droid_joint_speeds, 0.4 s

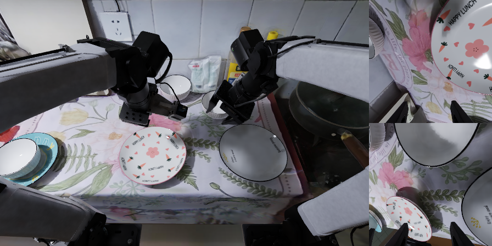R joints 18 86 64 -49 -20 48, 294 -73 118, 18 42 -89, -40 -79 -46, 54. L joints -27 80 62 -53 -16 76, 290 133 132, 40 9 -91, -90 21 -38, 54. Camera -88 14 544, 64 1 -77, 0 -100 -1

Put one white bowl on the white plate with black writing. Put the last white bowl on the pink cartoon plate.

[-0.07, 0.12, 0.18, -0.14, 0.16, 0.20, 0.42, 0.19, 0.55, 0.58, -0.15, 0.22, 0.35, 0.43]
